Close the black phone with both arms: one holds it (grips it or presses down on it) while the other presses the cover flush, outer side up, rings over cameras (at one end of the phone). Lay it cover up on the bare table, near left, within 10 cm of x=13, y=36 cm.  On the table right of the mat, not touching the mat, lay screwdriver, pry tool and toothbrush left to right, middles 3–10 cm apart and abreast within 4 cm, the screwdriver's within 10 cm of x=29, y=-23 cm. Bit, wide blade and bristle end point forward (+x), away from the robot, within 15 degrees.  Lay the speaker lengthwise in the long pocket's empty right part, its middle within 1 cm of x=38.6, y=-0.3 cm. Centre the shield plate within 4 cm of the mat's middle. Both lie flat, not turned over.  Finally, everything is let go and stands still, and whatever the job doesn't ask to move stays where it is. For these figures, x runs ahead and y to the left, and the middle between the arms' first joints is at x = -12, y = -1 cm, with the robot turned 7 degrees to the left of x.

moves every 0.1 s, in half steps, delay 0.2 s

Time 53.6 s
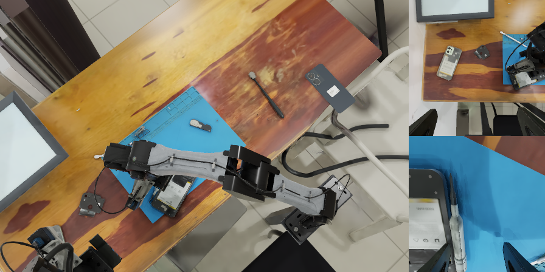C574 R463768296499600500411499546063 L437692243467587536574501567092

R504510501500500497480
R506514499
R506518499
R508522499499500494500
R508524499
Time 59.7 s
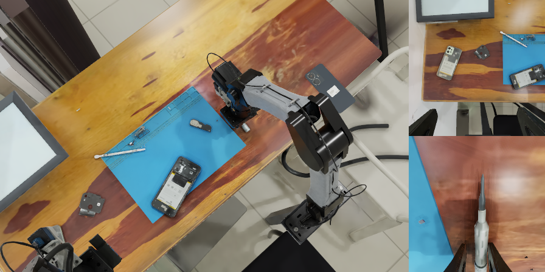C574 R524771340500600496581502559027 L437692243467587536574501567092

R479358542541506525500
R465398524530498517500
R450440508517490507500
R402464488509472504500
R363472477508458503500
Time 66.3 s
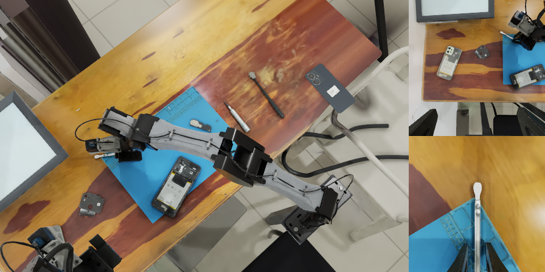C574 R435769313454588492483500599022 L437692243467587536574501567092

R504510505501502498495
R505510504
R505510504
R505510504
R506510502
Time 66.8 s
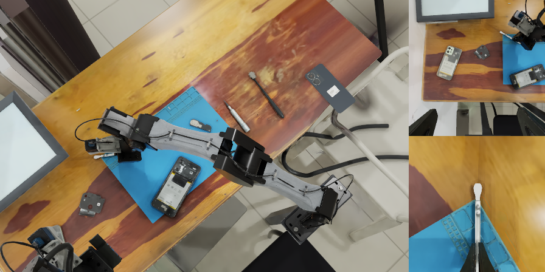C574 R434769313453588491482501598005 L437692243467587536574501567092

R506510502
R503504502
R503498502
R500482503502502501496
R498466503504502505496
R496448505504502508496
R494430505505502511496
R494424505505502514496
R491416506505502514496
R492416504505502514496
R492418504505500514496
R492416504505500514496
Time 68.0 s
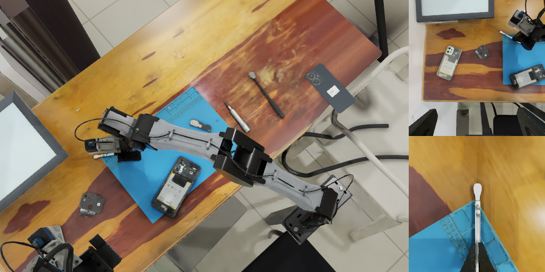C574 R434769314453588492483500598005 L437692243467587536574501567092

R492416504504500515496
R492416504504500515496
R492416504504500515496
R492422501503500512496
R494438501502500511496
R497464500501500506496
R498486499
hold
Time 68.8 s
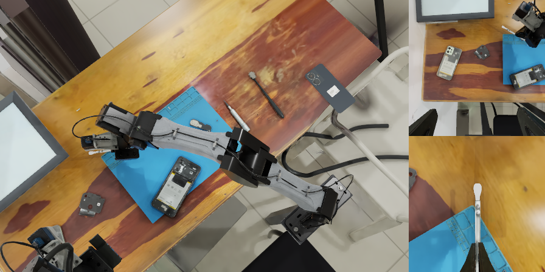C574 R433759314448585494483497598005 L437692243467587536574501567092

R500504497
hold
hold
hold
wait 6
R499504502
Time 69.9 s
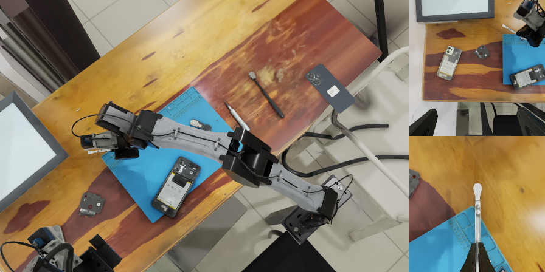C574 R433758314448585494483497599005 L437692243467587536574501567092

R500506500
R500506500
R501508498
R501508498
R518476506497506500496
R534442515498512503496
R584444531490526490496
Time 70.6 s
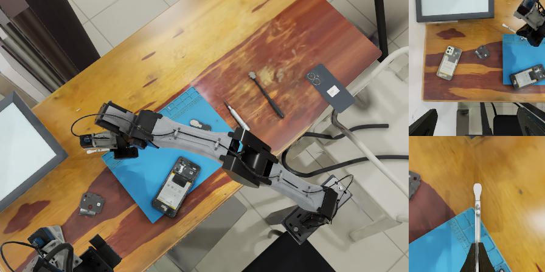C574 R433757314448585494483497599005 L437692243467587536574501567092

R624442551486540482496
R650452572485554477496
R664472577485560469496
R668484575493562480496
R665486573503562492496
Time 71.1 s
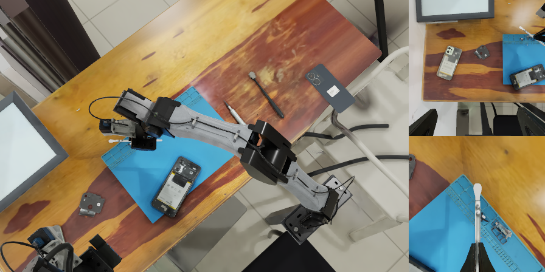C574 R452752320458591494503508600005 L437692243467587536574501567092

R665482576514562505496
R666480578521562513496
R670488579523562512496
R675500575523562509496
R677506572523562509496
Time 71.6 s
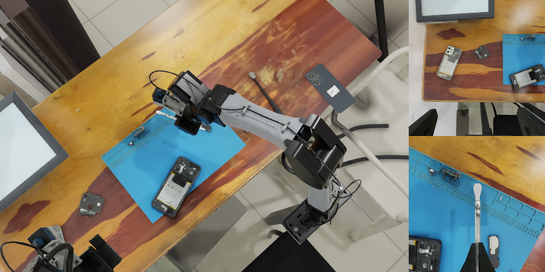C574 R484750335458590512541507591005 L437692243467587536574501567092

R677506569523562509496
R664520560518556506496
R650536552513552502496
R616568528500538493496
R591592507491528486496
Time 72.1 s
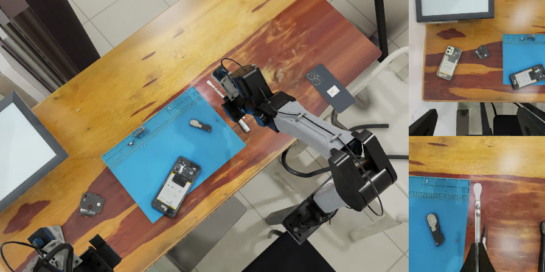C574 R516751351459581541573502568005 L437692243467587536574501567092

R560594489485516484496
R548602478480510480496
R536578477485506484496
R531552485489506487496
R527530490495506489496
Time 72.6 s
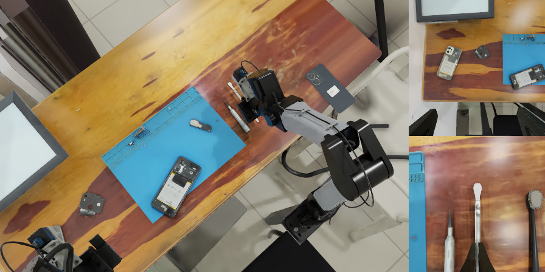C574 R528766353468586540581503559005 L437692243467587536574501567092

R525522493499506492496
R525518493499506492496
R525518493499506492496
R525518493499506492496
R525518493499506492496
R520516493499504494496
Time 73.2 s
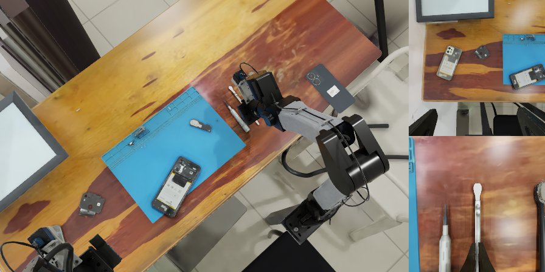C574 R528768352470588538581503558005 L437692243467587536574501567092

R514512495
R507506498
R504504498
R504504498
R504504498
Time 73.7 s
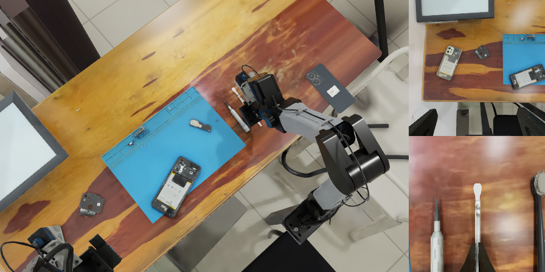C574 R531770352473588538582501557005 L437692243467587536574501567092

R504504498
R504504498
R504504498
R504504498
R504504498
R504504498
R502502497
R502502497
R502502497
R502502497
R502502497
R502502497
R501498498500500497514
R501496498500500497513
R495448511512500507510
R482402521525498516500
R477374528534498522500
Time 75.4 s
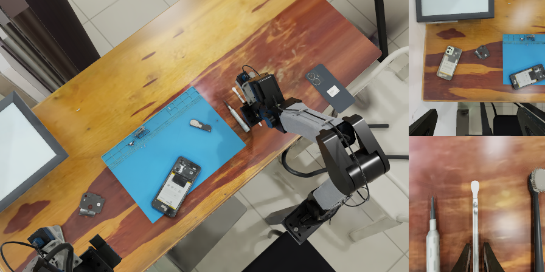C574 R532770351474589538583500556017 L437692243467587536574501567092

R469360536538498525500
R498406533519496514500
R525450530503496502500
R569468548490494490500
R592462567485488487500
